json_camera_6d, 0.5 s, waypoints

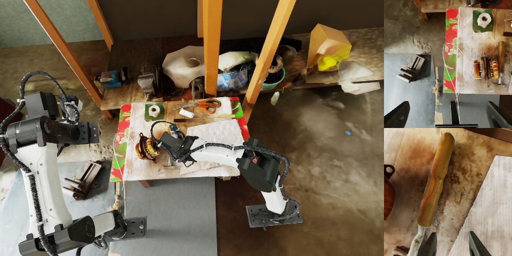R -57 96 927, -13 3 99, 94 -31 13, 37. L -358 20 693, -1 4 100, 100 -7 1, 94. Camera 904, -3 -50 -87
{"right": {"position": [-0.057, 0.096, 0.927], "rotation": [-0.308, -0.951, -0.018, 0.942, -0.308, 0.135], "gripper": 0.037}, "left": {"position": [-0.358, 0.020, 0.693], "rotation": [-0.073, -0.997, 0.035, 0.997, -0.073, 0.013], "gripper": 0.094}}

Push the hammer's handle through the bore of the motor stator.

{"right": {"position": [-0.066, 0.129, 0.887], "rotation": [-0.028, -0.998, -0.048, 1.000, -0.028, -0.012], "gripper": 0.036}, "left": {"position": [-0.358, 0.020, 0.693], "rotation": [-0.073, -0.997, 0.035, 0.997, -0.073, 0.012], "gripper": 0.094}}
